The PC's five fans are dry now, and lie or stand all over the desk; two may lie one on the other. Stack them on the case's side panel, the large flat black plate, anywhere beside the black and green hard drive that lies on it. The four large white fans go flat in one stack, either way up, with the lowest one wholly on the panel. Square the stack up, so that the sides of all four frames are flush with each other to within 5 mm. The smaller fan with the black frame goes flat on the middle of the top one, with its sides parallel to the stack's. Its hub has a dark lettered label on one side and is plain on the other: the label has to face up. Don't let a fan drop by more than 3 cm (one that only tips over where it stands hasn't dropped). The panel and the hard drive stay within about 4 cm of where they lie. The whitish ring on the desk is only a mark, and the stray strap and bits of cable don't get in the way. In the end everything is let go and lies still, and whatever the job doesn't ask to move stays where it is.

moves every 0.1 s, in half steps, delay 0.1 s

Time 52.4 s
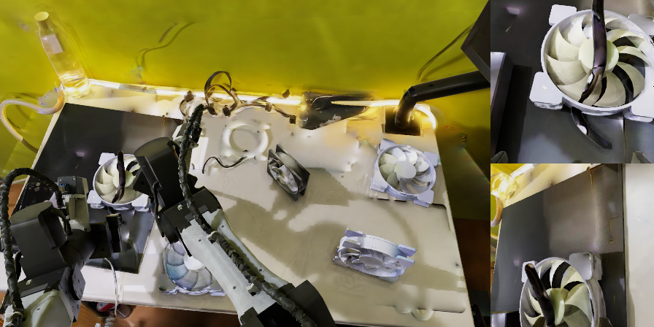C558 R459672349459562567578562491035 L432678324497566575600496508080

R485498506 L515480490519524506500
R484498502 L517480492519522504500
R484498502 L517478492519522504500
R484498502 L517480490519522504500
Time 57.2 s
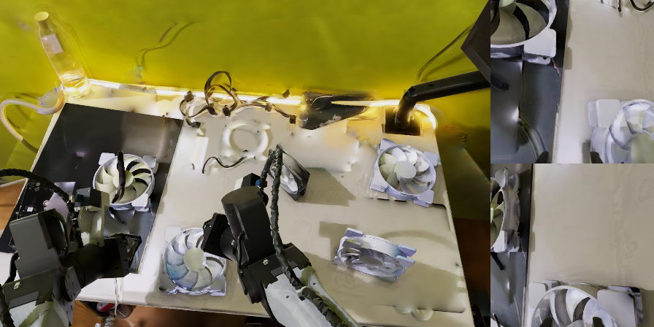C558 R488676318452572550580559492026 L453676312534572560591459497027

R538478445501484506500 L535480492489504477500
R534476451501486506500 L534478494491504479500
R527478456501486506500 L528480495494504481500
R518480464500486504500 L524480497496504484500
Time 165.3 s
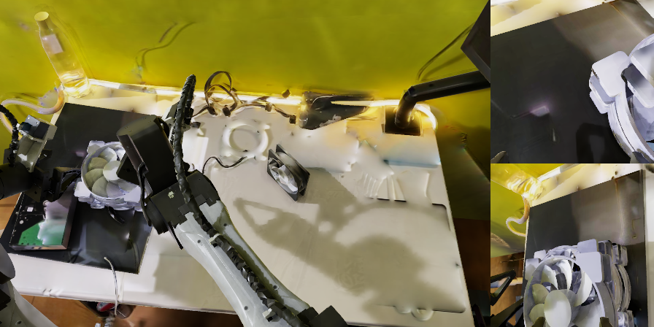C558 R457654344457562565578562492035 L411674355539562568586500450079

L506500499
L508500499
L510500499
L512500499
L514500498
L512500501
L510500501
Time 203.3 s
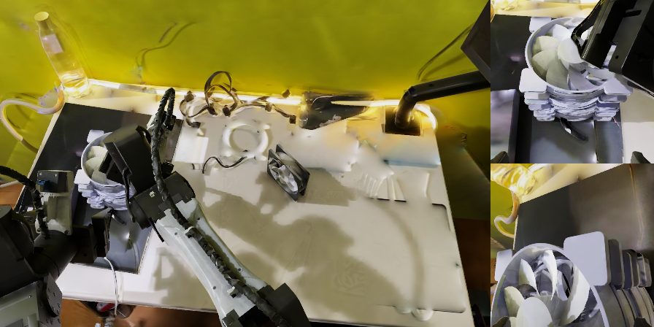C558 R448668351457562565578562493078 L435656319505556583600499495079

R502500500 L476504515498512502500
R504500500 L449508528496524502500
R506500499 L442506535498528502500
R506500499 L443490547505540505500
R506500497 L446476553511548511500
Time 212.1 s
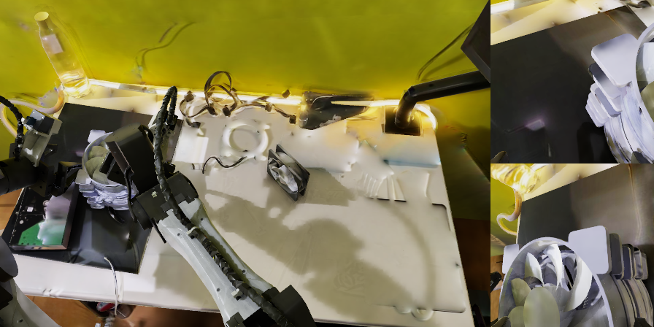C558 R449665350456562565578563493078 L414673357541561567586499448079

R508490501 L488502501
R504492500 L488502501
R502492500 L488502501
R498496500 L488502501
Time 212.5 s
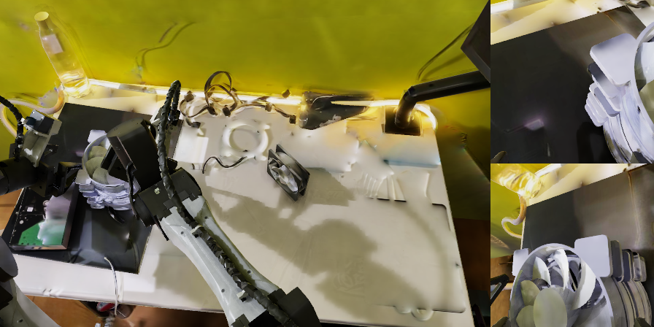C558 R450662350456561565577563493078 L414673357541561567586499448079

R494510501 L488502501
R492518499 L488502501
R492526499 L490504501
R494538501495500495500 L494508501
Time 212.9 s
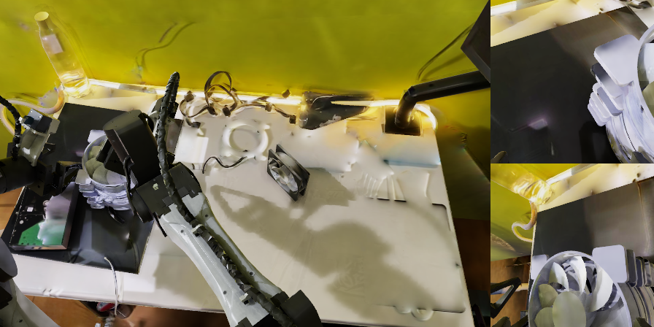C558 R449657351455559567576565495078 L413672357541561568586500449079

R494550499493500493500 L500510500
R494554499491500491500 L500512500
R496554499491500491500 L500512500
R496558497491500491500 L500512500
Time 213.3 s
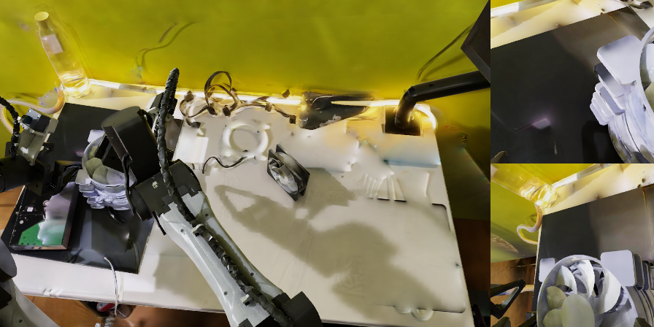C558 R449655352454558568576565496078 L413672357541561568586500448079

R497566494491500491500 L500510500
R497566494491500491500 L500510500
R497566494491500491500 L500510500
R498564496491500491500 L500508500
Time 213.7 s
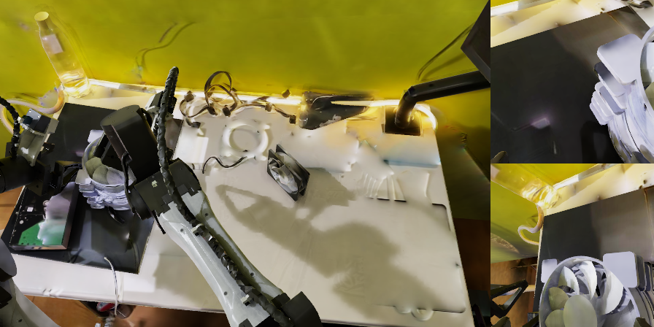C558 R449654352454558568576565496078 L413672357541561568586500448079

R498562496491500491500 L500508500
R498562496491500491500 L500508500
R498562496491500491500 L500508500
R498562496491500491500 L500508500
R498562496491500491500 L500508500
R498558496491500491500 L500504500
R500542496493502493500
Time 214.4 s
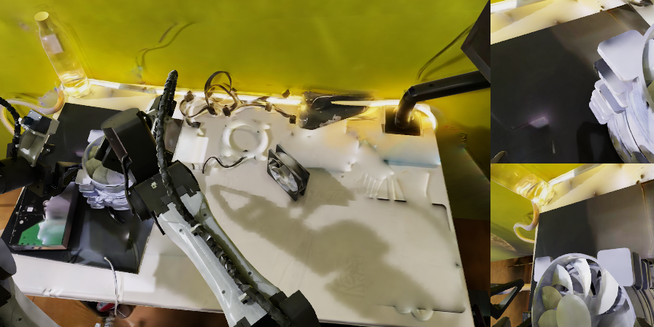C558 R448659351455560566577564494078 L413673357541562567586499448079

R502516498
R502494502
R502488504
R502488504
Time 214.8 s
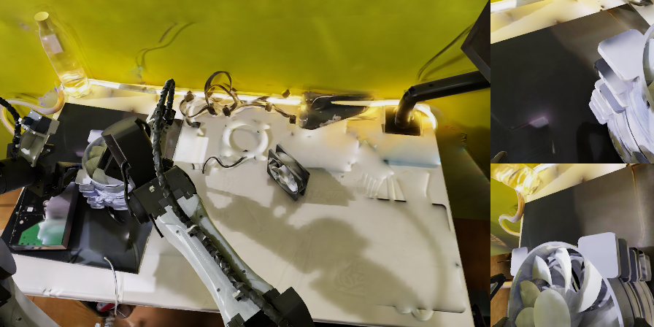C558 R448664350456563564578562493078 L413673357541562567586499448079

R502488504
R502488504
R500488504
R500490502
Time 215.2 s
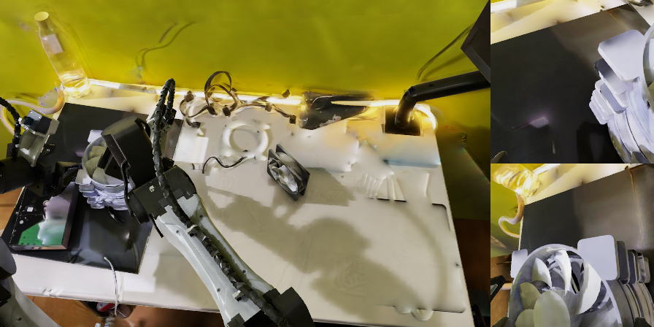C558 R449663351457563565578562492078 L413673357541562567586499448079

R500494502
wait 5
R498502500
hold
R498504500
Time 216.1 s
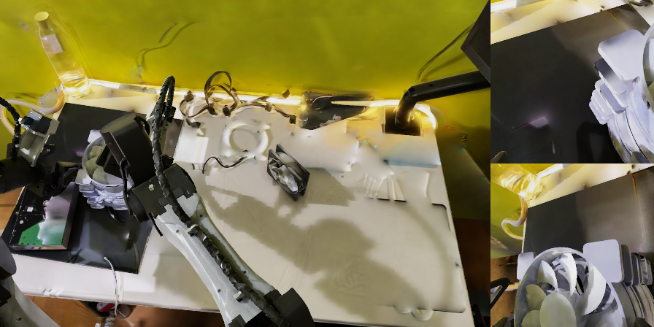C558 R448661351457562566578562493078 L413673357541562567586499448079

R498510498
R498512498
R498512498
R500512498
R500512498
R500512498
R500512498
R500512498
R500512498
R500512498
R500512498
R500512498
R500512498
R500512498
R500512498
R500512498
R498512498
R500512498
R500512498
R500512498
R500512498
R498512498
R500512498
R500512498
R498512498
R496510499
R496510499
R496510499
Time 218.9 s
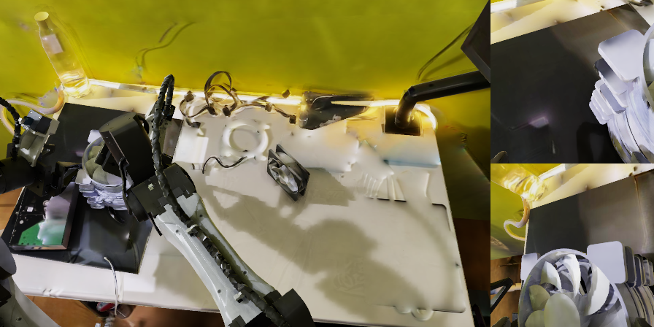C558 R448661351457562566578562493078 L413673357541562567586499448079

R496510499
R496510499
R496510499
R496508499
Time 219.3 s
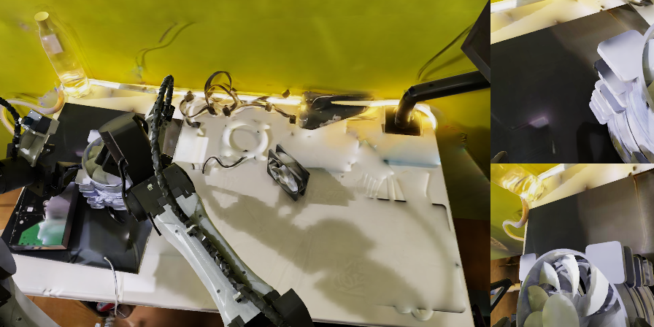C558 R448661351457562566578562493078 L413673357541562567586499448079

R496506499
R498504498
R498504498
R498504498
R498504498
R498504498
R498504498
R498504498
R498502498
R498502498
hold
hold
R498504498
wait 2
R518492498 L482484502
R536484496 L466466504
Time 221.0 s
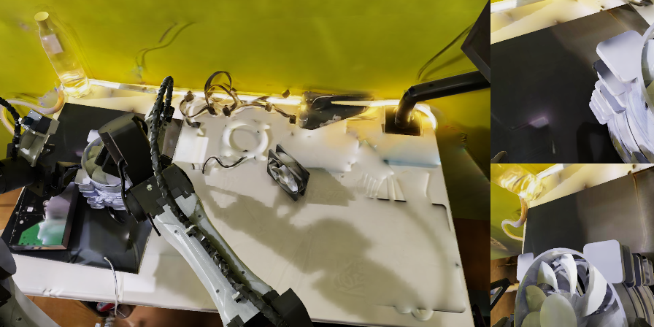C558 R448662351457562566578562492078 L413673357541562567586499448079

R556448495500496500487 L462428503
R562384498506494501487 L473402495
R552352510515496506493 L497428490495502495460
R571370507516488496500 L523450491492512503460
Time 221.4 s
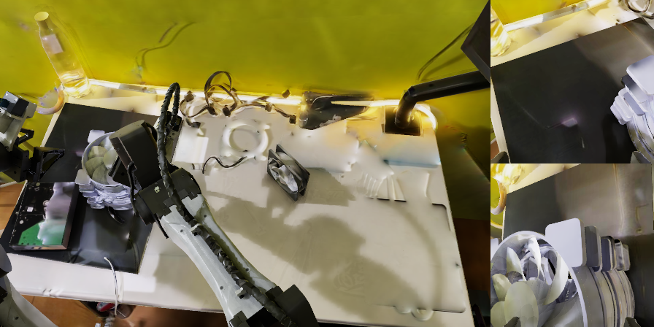C558 R453666349458568561580559490066 L405662360539562569586502449070

R581406500514478484500 L539468491489520511460
R574440495510478481500 L534474494492518515460
R586460493507474475500 L538484501491524523469
R590464491507470473500 L540498501489526528493
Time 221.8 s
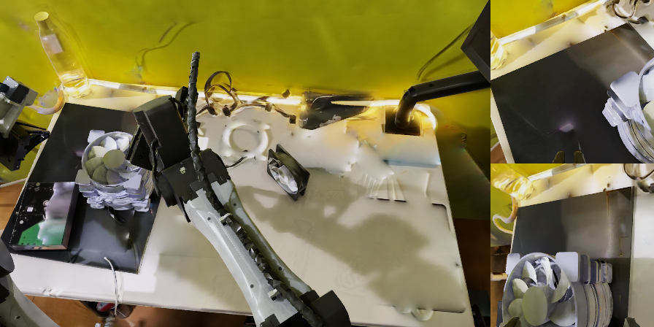C558 R463656351458567561584555498066 L408656360541565564582504443004

R575462487505472477500 L532502500491522525500
R581452488507470477500 L532508502489524528500
R585446486509468475500 L532514502486526532500
R571448485509472479500 L525512503487522528500
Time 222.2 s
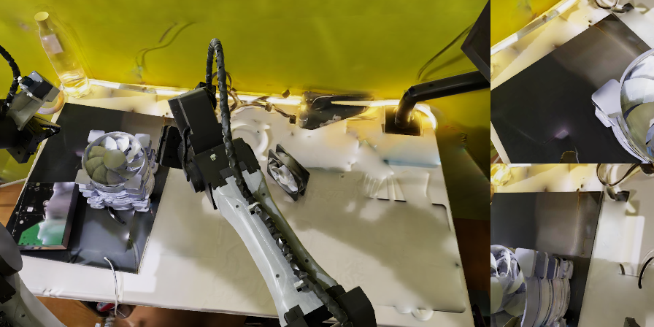C558 R475658351460573556590543508066 L414655362540572557573513433000

R581446486509470477500 L531516504488524530500
R587448485509468473500 L530520500486524530500
R572450483509470477500 L522520499487520526500
R579444486511470476500 L527516503487524528500
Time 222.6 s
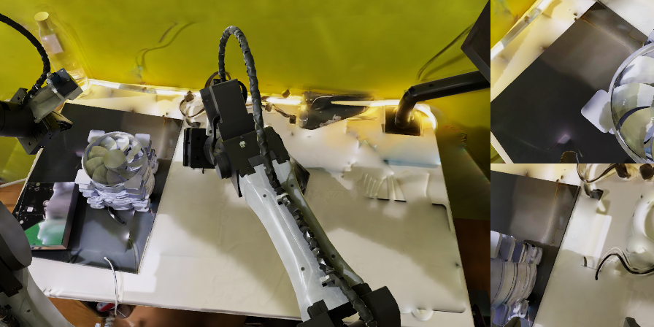C558 R487658350463578551593532519066 L420655365536579549561520423000

R583442486511466476500 L527516503488524532500
R569438487512470480500 L521516504487520528500
R579442488512470480500 L527516503487522528500
R585454486509466479500 L525516503488524530500
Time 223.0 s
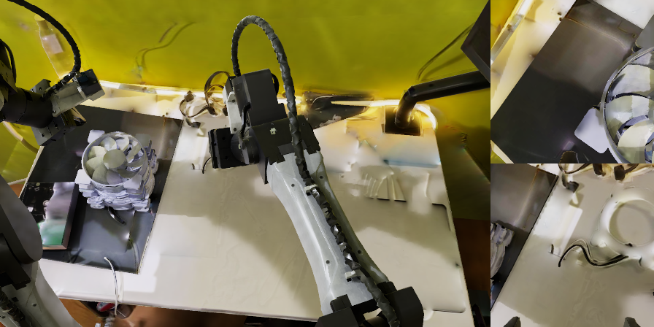C558 R499658351466582547593520531066 L425655367531585542547524415000

R574460483508468481500 L518516500487520528500
R579466486510468481500 L522514501487522528500
R581480486508466481500 L520514502488522530500
R576486483506466481500 L520514502488522530500
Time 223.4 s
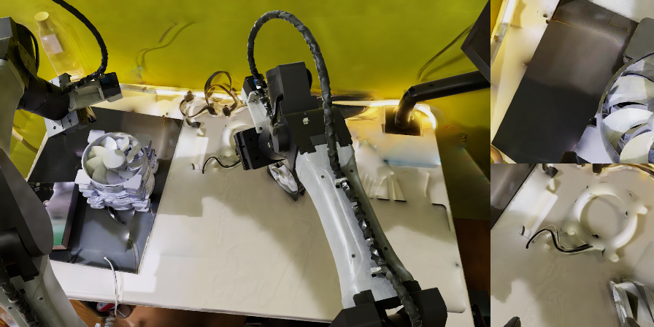C558 R511658351469584544590510543066 L430656369524590536533527410000

R580498482504466483500 L522516501488522530500
R580508482502466486500 L522514499488522530500
R580520482502464486500 L520514502488522530500
R554516481499472490500 L525514503486526534500
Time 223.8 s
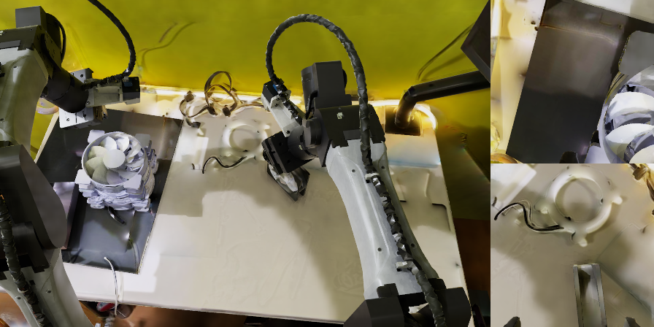C558 R524660351472586542583501555066 L435656371516594530518528406000

R528508480498480496500 L529514507485530538500
R504500483498486500500 L522530501482524534500
R496498484498490502500 L511544493481518528500
R496500484497492504500 L496542484482508518500
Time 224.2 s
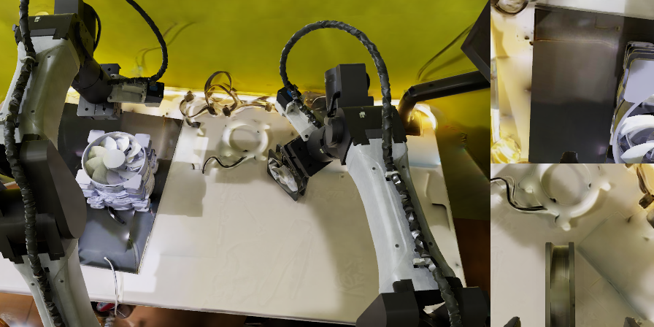C558 R530661351473587541579497561066 L442657375506596526499526403000

R496500486497494504500 L488540485484504514500
R498498486497496504500 L488538487487500510500
R498498486497496504500 L491536489489500507500
R498498486497496504500 L493534489489500505500
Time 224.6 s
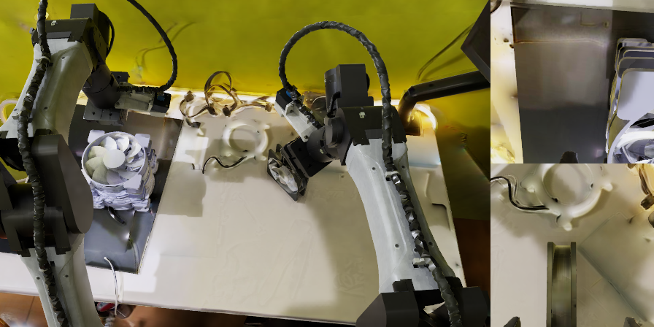C558 R530661350472587540579497562066 L442662374502598520495520402000

R498498486497496504500 L495532489488500503500
R498498486497496504500 L494532483488500503500
R498498486497496504500 L493526479490500503500
R501496488 L495520474492500503500
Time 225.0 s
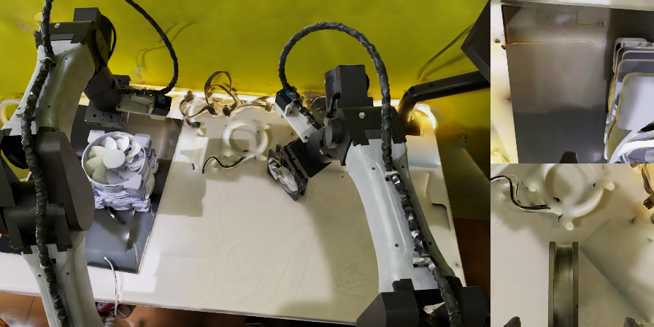C558 R530662350471587539578498562066 L441665373501598518495518402000

R501490492 L495514476495500505500
R501488494 L494502483
R500486496 L495490491
R501486496 L495484493
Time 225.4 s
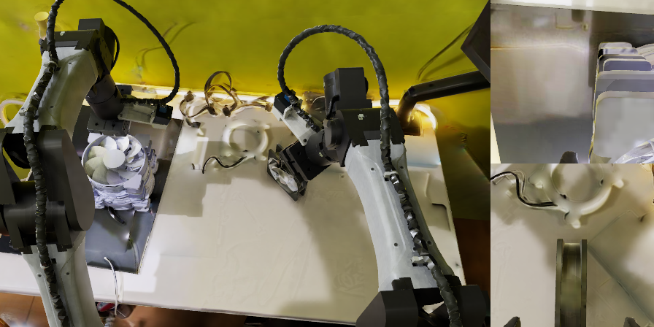C558 R529663349470588538577500563066 L441669371502599513495514401000

R502486498 L495484493
R502484498 L495484491
R502484498 L495484491
R502484498 L495484491
R502484498 L495484491
R502484498 L495484491
R502484498 L495484491
R504484500 L495484491
R502484498 L495484491
R502484498 L497484490
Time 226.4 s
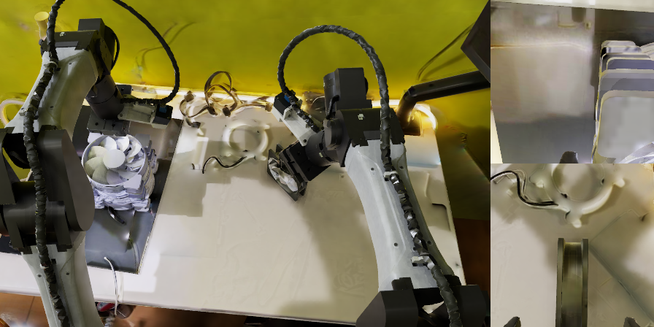C558 R529663349469588537577500563066 L441669371501599514494514401000

R502484498 L497486494
R502484500 L500492496
R502484500
R502484498
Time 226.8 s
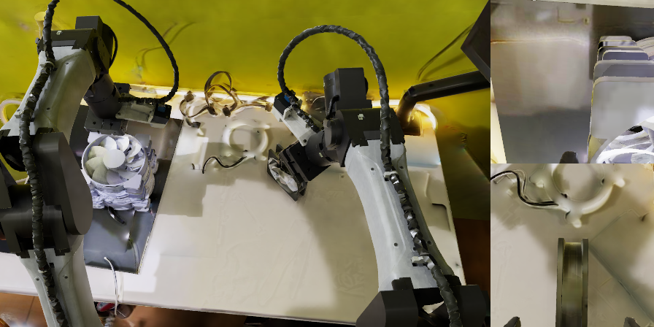C558 R529663349469588537577500564066 L441667370500599515494515401000

R502484500
R502484500
R500484500
R500484500
R502484500
R502484500
R502484500
R500484500
R500484500
R500484500
R502484500 L500500496
R502484500 L499502494
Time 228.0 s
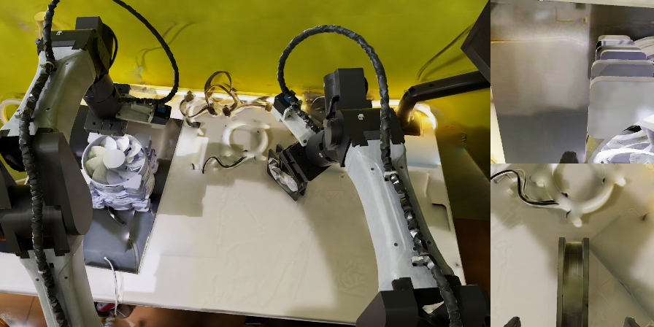C558 R529663349469588537577500564066 L441667370499599515494515401000

R500484500 L499500492
R500484500 L500498496
R500484500
R502484500
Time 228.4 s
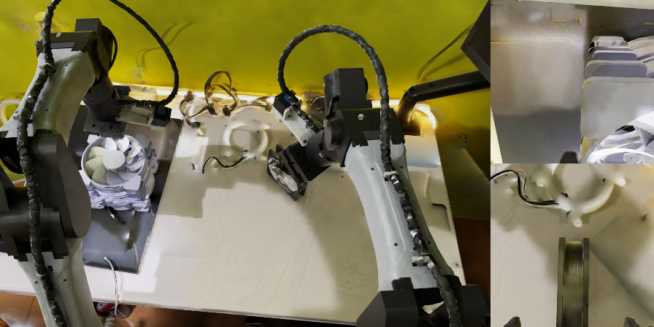C558 R529663349469588537577500564066 L441667369499599515494515401000

R502484500
R500484500
R500484500
R500484500
R502484500
R502484500
R500484500
R500486500
R500484500
R500484500
R502484500
R502484500
R500484500
R500484500
R500484500
R502486500
R502486500
R500484500
R500484500
R500484500
R500484500
R502484500
R502486500
R495508507504504500500 L499494512
R490532513504506500500 L501488524
R490542517504506500500 L495468527510500499500
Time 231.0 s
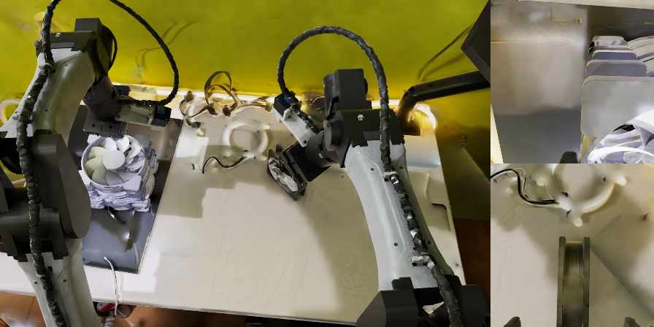C558 R529665348469588537577500563066 L441665369499599516494516401000

R493536523506506499500 L492468519514500496500
R493528525508506499500 L491474505514500496500
R495524521506506497500 L492474503512500497500
R496528515502504498500 L493460509518500496500
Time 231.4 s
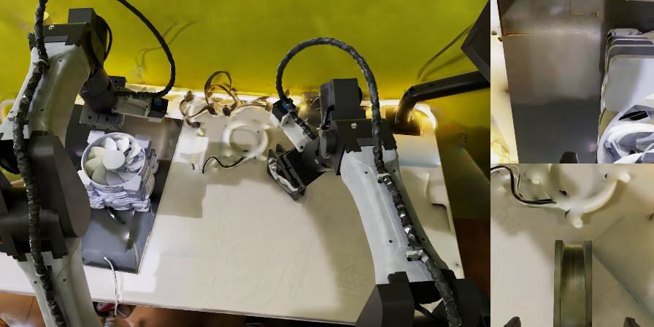C558 R528669349469587538578500562066 L439662372499598520494520402000

R498528514 L497460510518500496500
R499532512 L497464508515500494500
R499536512 L497468508514500496500
R499542510 L497472508514500496500
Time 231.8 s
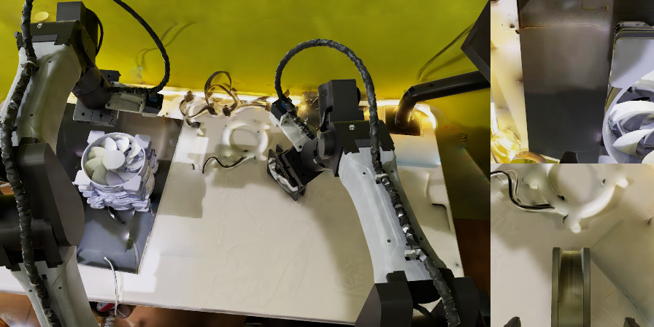C558 R528669351469586540578499562066 L438657372500596527495527404000

R497544508498504496500 L497474508514500496500
R497548508496504497500 L497472508513500494500
R497548506496504497500 L497472508513500494500
R499544508498504496500 L499478508510500497500
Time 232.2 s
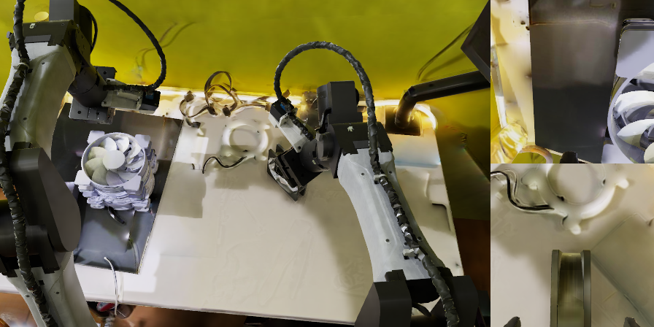C558 R527670351469586540578499562066 L438654373500595531495531405000

R501544508496504497500 L501484506508500497500
R501540506496504497460 L503488508506500497500
R501536508496504497460 L503490506506500497500
R501536508496504497460 L503490506506500497500
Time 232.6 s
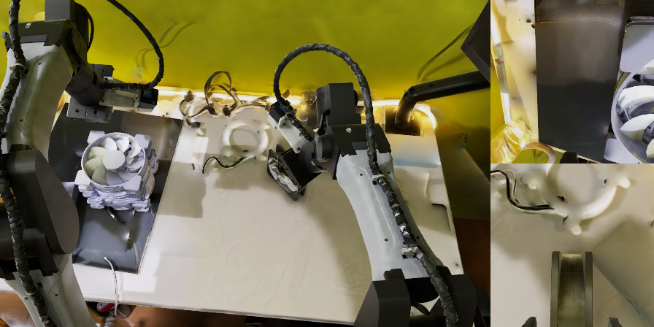C558 R527671351469586540578499562036 L437653373500595532495532405000

R501536508496504497474 L503490506506500497500
R501536508496504497476 L503488506506500497500
R501536508496504497476 L503488506506500497500
R501534506496504497476 L503488506
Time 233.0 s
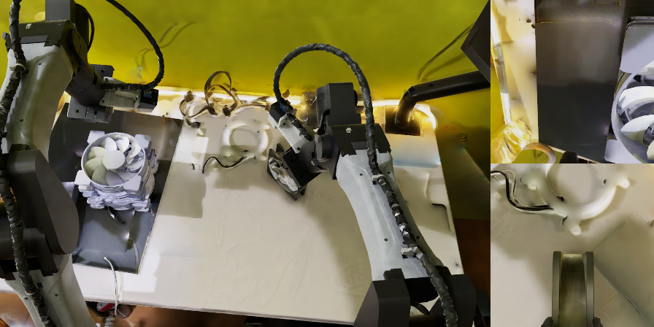C558 R527671351469586540578499562025 L437653373500595532495532406000

R502534504496504497490 L503488506
R502534502496502497490 L503488506
R502534500496502497490 L503488506
R502534500496502497490 L503488506
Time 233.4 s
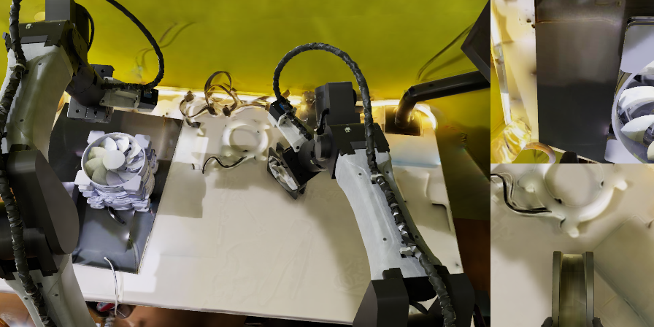C558 R527671352469586541579499561025 L437653373500595533495533406000

R502534500496502497490 L503488506
R502534500496502497490 L503488506
R502534500 L502488504
R502534500496502497490 L500490504
R502534500 L500492502
R502532498
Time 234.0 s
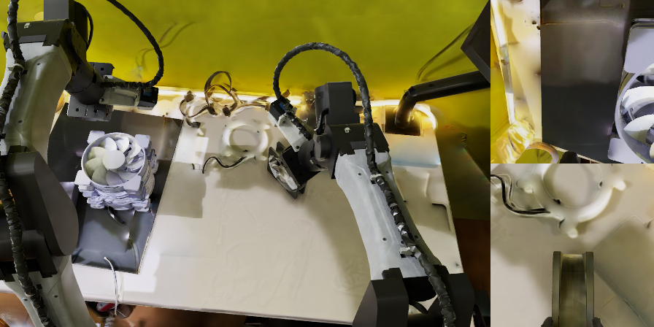C558 R527671352470586541579499561025 L438652374501594534495534406000

R500532498
R500532498
R492504497498496496490 L489498491503492494540
R483476496501494494490 L479498480504484487540
R475448495505490493490 L472498469506478481540
R481446492503492494490 L479494480506480485540
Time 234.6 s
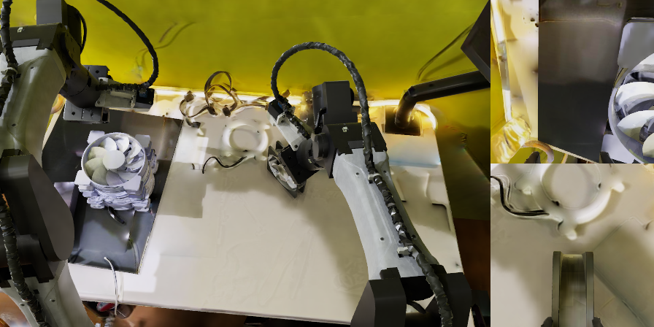C558 R526671353471586541579497561025 L435652371503594535500535406042

R465432490513486490490 L481496480508478483534
R451424492523480489490 L479498478509476479514
R448424490527478489490 L481504474507476479500
R438404491535474488490 L473498473509472477500
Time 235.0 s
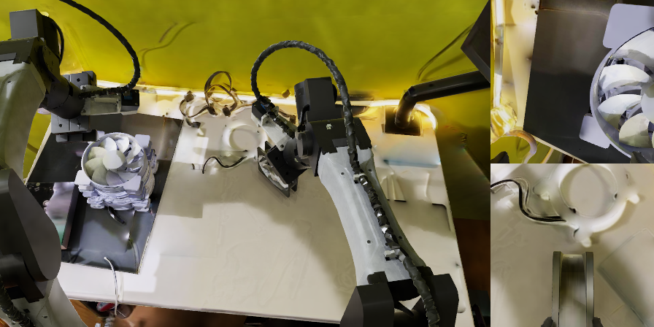C558 R520670351473587540575493566025 L431651366506592538513537408079

R437376498543474487490 L475496475511470476500
R446372505545476488490 L479498478509474477500
R442366505547474490490 L477498477511472476500
R442366503547474490490 L475498477511470474500
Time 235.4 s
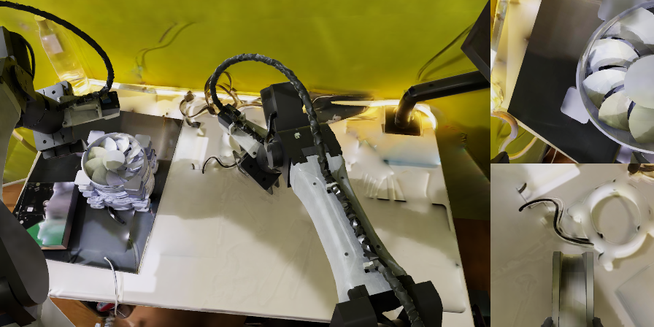C558 R509665350473585545564481575025 L425651360509590544530539413079

R450376502543478491490 L479500476509474477500
R444374501545476490490 L475496477511472474500
R441370499547474490490 L475498475511472474500
R450374500545476490490 L479500476509474475500
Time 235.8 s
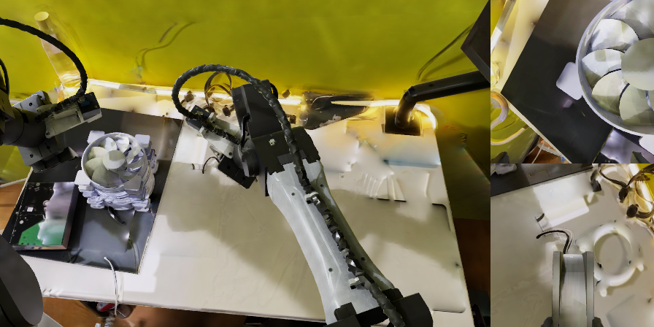C558 R499658350472581552552468579025 L420650354512586549546539421079

R441372499547476490490 L477498477511474474500
R435374498551476490490 L477498475511472474500
R443378499548480494490 L479500476509476477500
R437382498552478494490 L477498477509474475500
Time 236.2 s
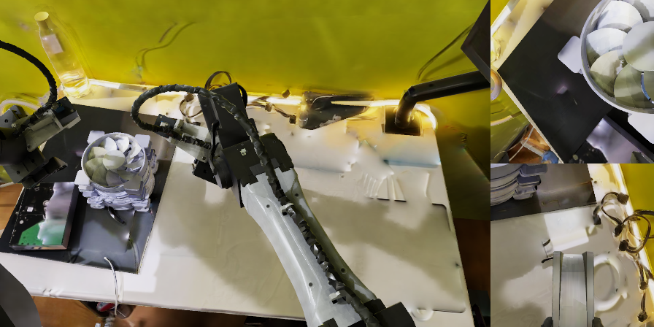C558 R488653349470576558538454580025 L414650348513583555562537430079

R434382500554480495490 L475496477511474472500
R444388503552482496490 L477500477509476475500
R434390502554482497490 L477500475511474474500
R430394503556482497490 L479498474511474474500
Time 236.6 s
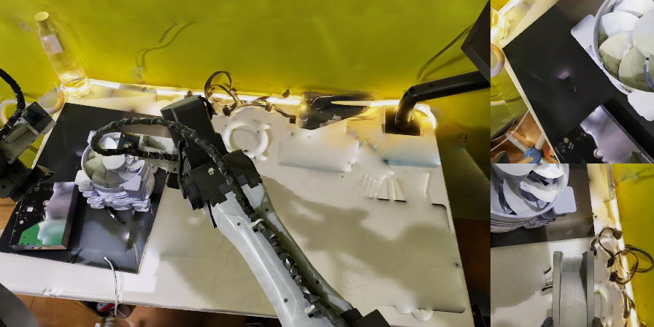C558 R476651347467569564525441577025 L409649342513579560574532442079

R436394504554486499490 L479498476511476476500
R430392503557486501490 L475496477511476474500
R426396505559484501490 L475498475511474474500
R434402506555486501490 L477500477509476475500
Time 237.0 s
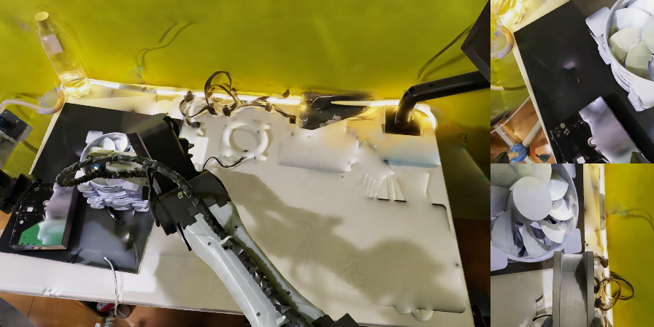C558 R464650346463560571514428568025 L404649336512574566585527454079

R424408505555484501490 L477500475509476475500
R416418504555484501490 L475498475511474472500
R424434507550486500490 L477500475511476474500
R440464507542488499490 L477500475511476474500
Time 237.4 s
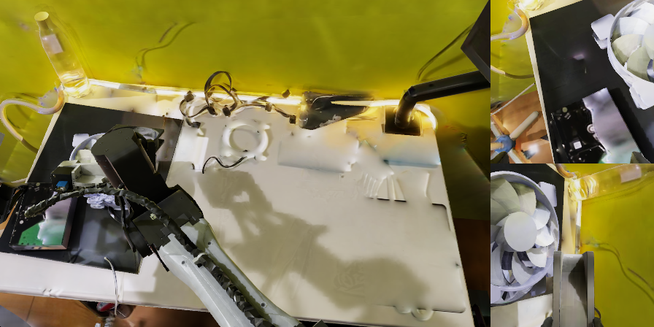C558 R451644345457546578506416553025 L399649330510570570593519469079

R459474511536492502490 L479498476511478474500
R473472513533496504490 L479498478511478476500
R484462514529498507490 L486500486508484481500
R490458513525500507490 L489500489508488483500
